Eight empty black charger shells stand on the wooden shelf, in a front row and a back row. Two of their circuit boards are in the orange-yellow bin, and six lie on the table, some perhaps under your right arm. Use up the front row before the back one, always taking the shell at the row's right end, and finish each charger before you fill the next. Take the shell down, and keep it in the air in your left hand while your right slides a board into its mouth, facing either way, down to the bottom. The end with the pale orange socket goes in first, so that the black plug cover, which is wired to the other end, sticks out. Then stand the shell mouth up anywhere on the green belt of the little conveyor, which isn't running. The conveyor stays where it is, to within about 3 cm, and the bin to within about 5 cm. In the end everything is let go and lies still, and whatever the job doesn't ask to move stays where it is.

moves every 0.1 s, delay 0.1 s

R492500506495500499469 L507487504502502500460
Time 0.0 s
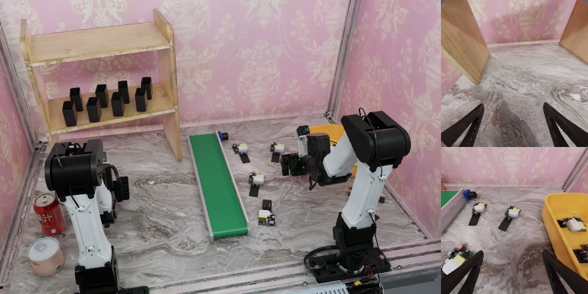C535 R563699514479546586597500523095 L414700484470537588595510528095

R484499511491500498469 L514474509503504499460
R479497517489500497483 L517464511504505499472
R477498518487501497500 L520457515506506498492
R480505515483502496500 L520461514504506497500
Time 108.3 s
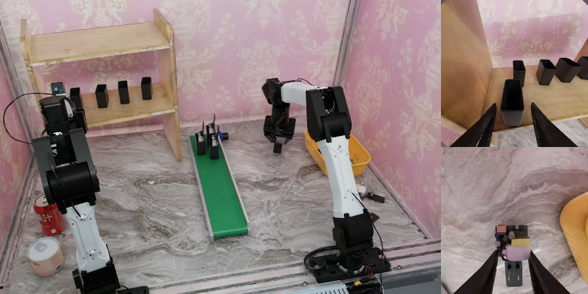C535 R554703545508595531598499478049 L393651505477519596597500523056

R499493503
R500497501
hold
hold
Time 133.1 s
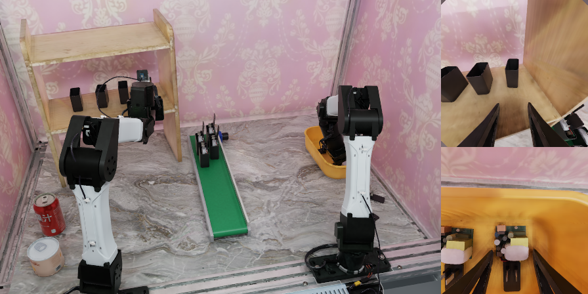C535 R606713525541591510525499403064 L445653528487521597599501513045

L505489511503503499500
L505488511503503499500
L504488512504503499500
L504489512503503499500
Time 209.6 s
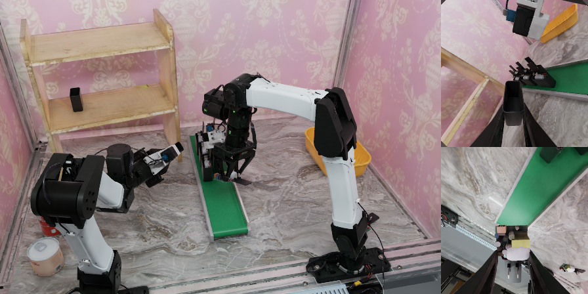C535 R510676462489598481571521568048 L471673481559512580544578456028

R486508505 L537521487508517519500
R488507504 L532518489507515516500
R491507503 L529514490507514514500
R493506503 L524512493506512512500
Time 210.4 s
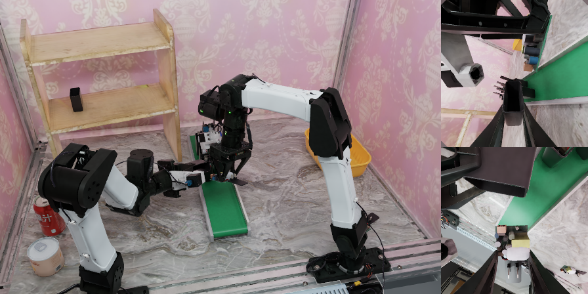C535 R508677463489597480571522567048 L486681477571520568514590459028

R495503502 L512507497500506505500
R497500502 L509505498500505504500
R498500501 L508505499500504503500
L508506499500504503500
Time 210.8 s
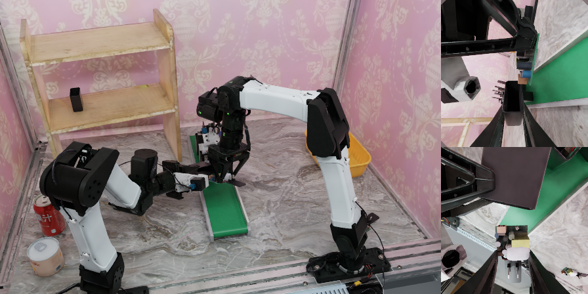C535 R507678463488597480571522567048 L488682476572522565509591460028

L510507498499504503500
L511506499499503502500
L508504500
L504503502
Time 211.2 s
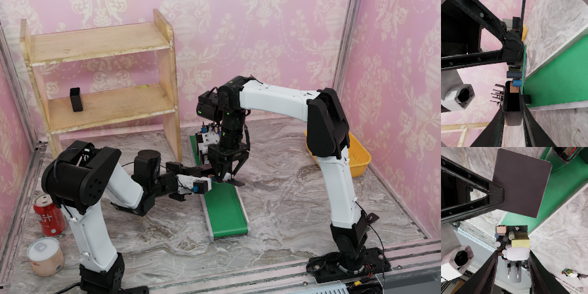C535 R506678463488597480570522567048 L491684474574524563506591459028

L501501503
L501501503
L501500503
L501501503
L501501502
L501502501
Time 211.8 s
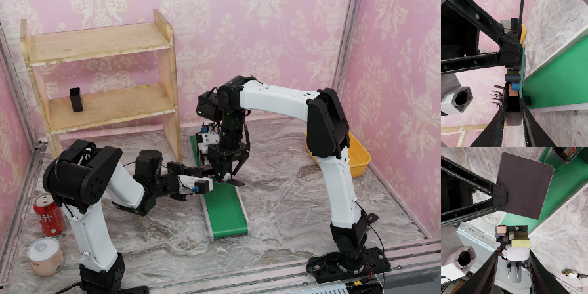C535 R506678463488597480570522567048 L491684475574524563506591459028

hold
hold
hold
hold
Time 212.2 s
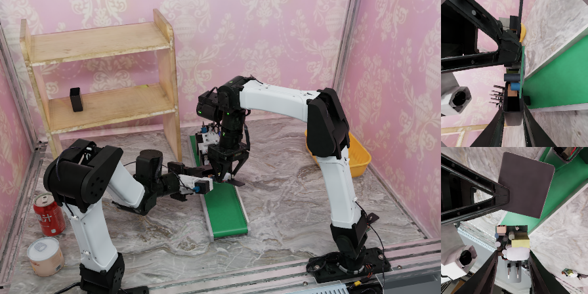C535 R506678463488597480570522567048 L491684475574524563506591458028

R499501502
R497502504499500499500
R496502506
R494502508498499499500
R495501507
R496501507
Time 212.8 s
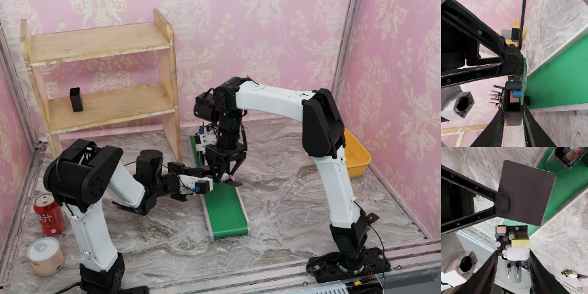C535 R504679465489597479570522567048 L491684475574524563505591458028

R498501507
R498501507
R501500507
R504500507
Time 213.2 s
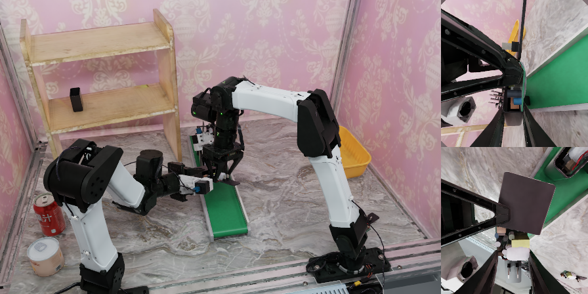C535 R503680466489597479570523568048 L491684475574524563505591458028

R506500507
R506501507
R503502506
R500503506
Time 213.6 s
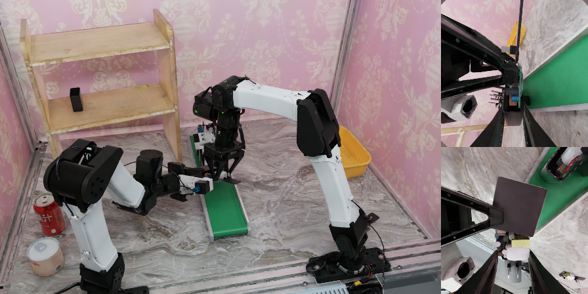C535 R504680468489597479570523567048 L491684475574524563505591458028

R499504506
R497504507500501499500
R496504507502503499500
R497502507503504499500
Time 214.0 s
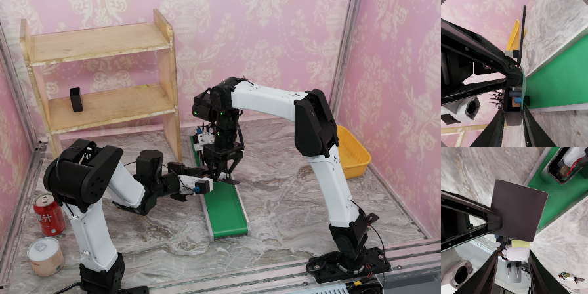C535 R503682469490597478570523567048 L491684475574524563505591458028

R496503506505507499500
R494504507507511499500
R495505506507511499500
R495503504510514499500
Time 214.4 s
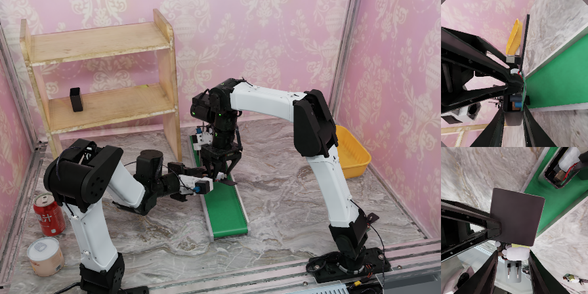C535 R501684470489598482576520562048 L491686475574526562505590457028

R494499503512516501500 L501495500
R493496504511516500500 L501493501503501499500
R492496506508514500500 L501492501504501499500
R492496508505512499500 L501492501503501499500
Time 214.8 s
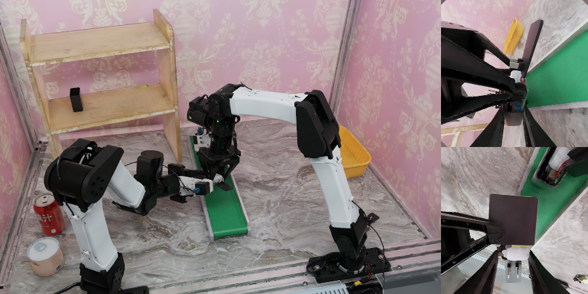C535 R500685469489599489583515554048 L491686475573527562504590456028

R493496508504508500500 L501492501503501499500
R494497507504505500500 L501494500
R496500505503503500500 L500498499
R497501504502502500500
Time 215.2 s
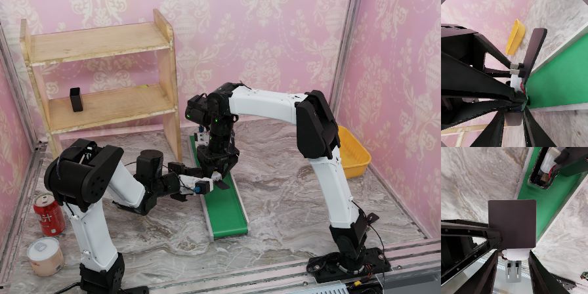C535 R499684470488599492586514550048 L491685475574525563505591459028

R497501505
R497501505
R497501504
R497501504
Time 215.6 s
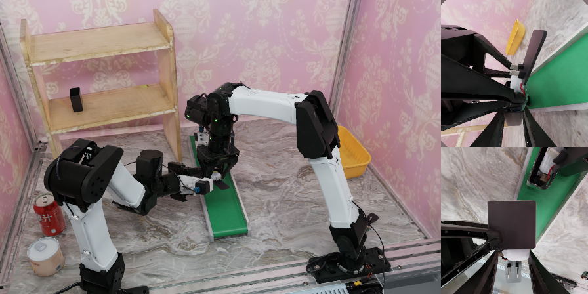C535 R499683470488599492586514549048 L491684475574524562505591459028

R498501503
R498501503
R499500502
hold
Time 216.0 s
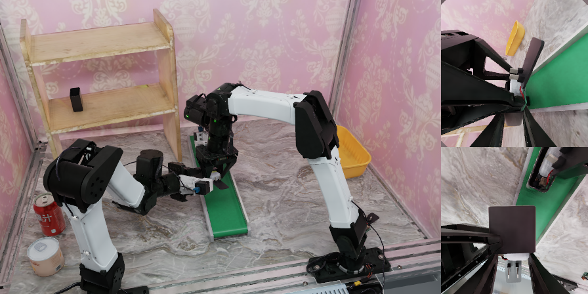C535 R498684470488599493586513549048 L491684475575525562504591458028

hold
R500500501500500500514
R500500501501500500507
hold
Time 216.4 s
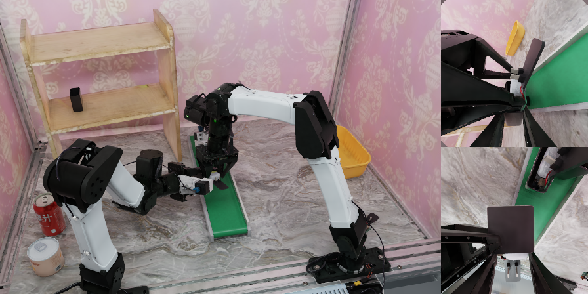C535 R499684471489599495586512549056 L491684475574525562505591458028

R498500499
R499500498
R499500498
R499500498
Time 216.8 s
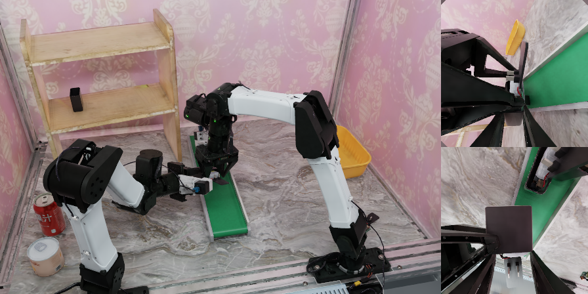C535 R499684471489599495586512549055 L491684475574525562505591458028

R501498497500500502500
R502496496501501504500
R504495494502501505500
R505490494504502507500
R505486493505502507500
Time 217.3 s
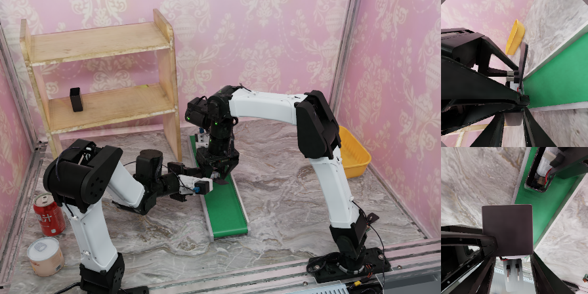C535 R499686470487599496587514548055 L491684475574525562504591459028

R506484493505502507500
R505486495503501505500 L499501501
R506489496502501503500 L499502501
R506492497 L498502501
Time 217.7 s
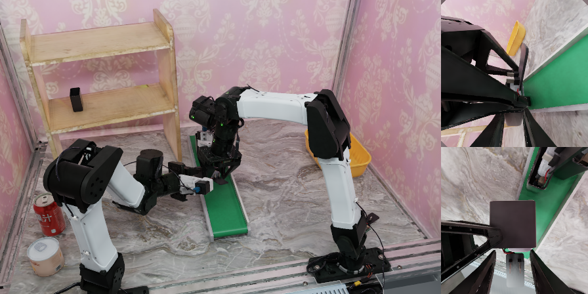C535 R498683469480598500586517548055 L491684475575524562505591459028

R508494496 L499502501
R508493496 L499502501
R508492496
R507492496 L499502500
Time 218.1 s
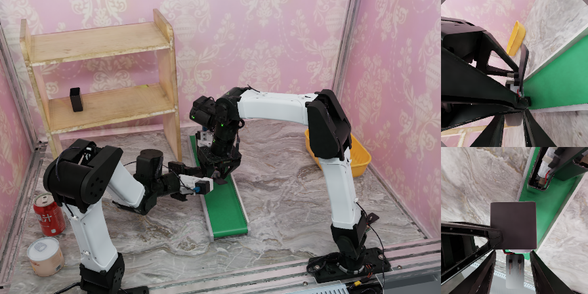C535 R499683469479598500586518548055 L491684475575524562505591459028

R506495497 L499503500
R505500497 L500503499
R504503498 L500503499
R502503499 L500502499
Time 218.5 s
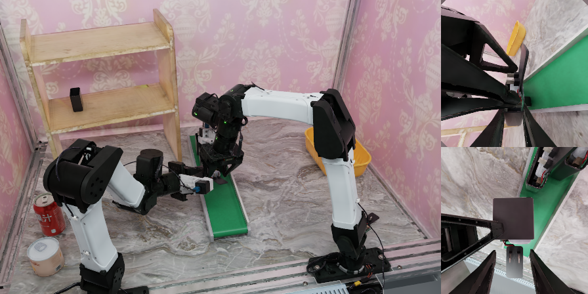C535 R500681468479598500586518548055 L491684475575524562505591459028

L499502500
L499502500
hold
hold
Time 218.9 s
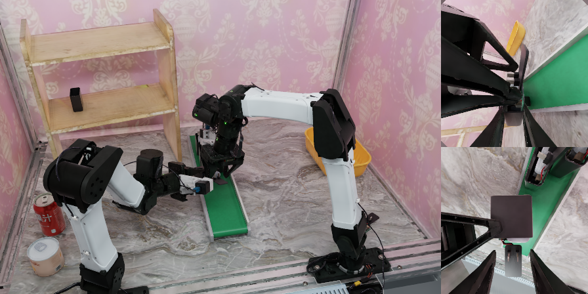C535 R501681468480598500586518548055 L491684475575524562504591459028

hold
R499501501500500500494
R499500501500500500494
R499500501500500500488
R499500501500500500488
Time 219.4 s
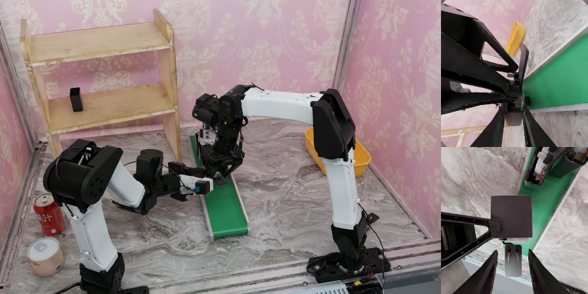C535 R501681468480598500586518548045 L491684475575525562504591459028

R499500501500500500488
R499500501500500500492
R499500501500500500495
hold
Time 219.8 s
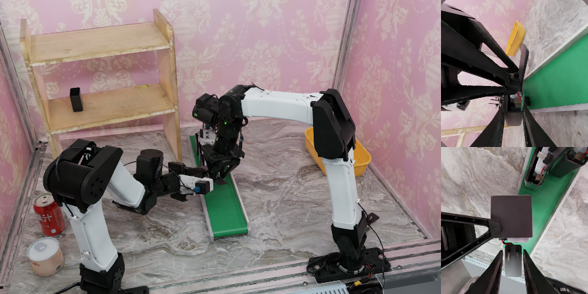C535 R501681468480598500586518548032 L491684475575525562504591459028

hold
hold
hold
R498504504503501501500
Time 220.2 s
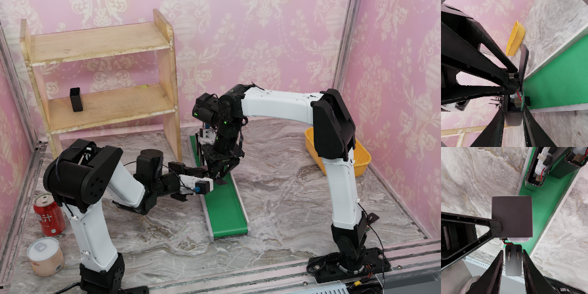C535 R500681468480598500586518548031 L491684475575525562504591459028

R496506507505501503500
R494507510508502504500
R494508511510502505500
R493504513512502506500
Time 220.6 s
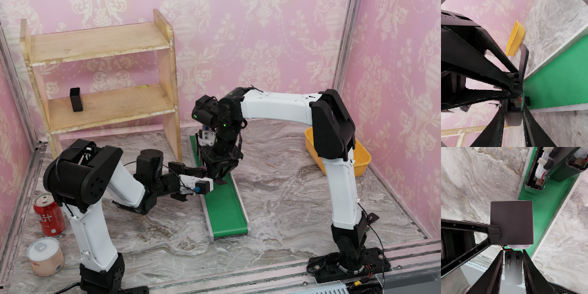C535 R499685470478598504586517547031 L491684475575525562504591458028

R492501513513502507500
R493495511511502507500
R494491508509502506500
R499476509507501505500
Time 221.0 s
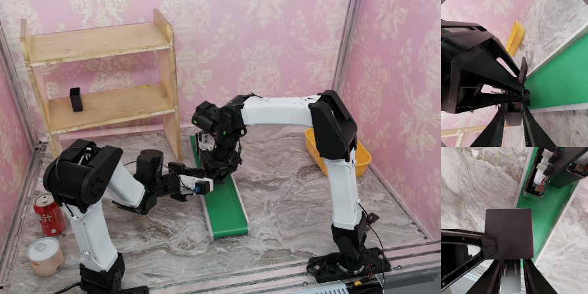C535 R498687471477597509586516548031 L491685475574525562504591458028

R503461509506501505500
R505452510506501505500
R519459504506500503500
R536476498504499500500
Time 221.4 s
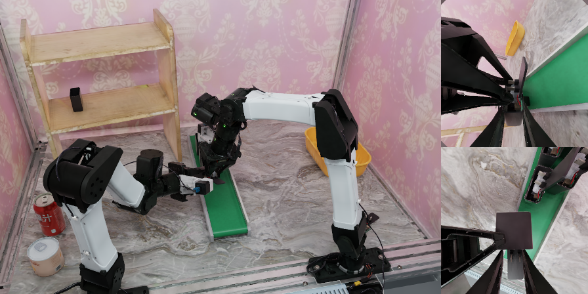C535 R498678473473595513586518547031 L491684475575525562504591458028

R548494492503498496500
R551504490502497495500
R548508490502497495500 L504499501498494494500
R546508491502496496500 L508497501496489489500
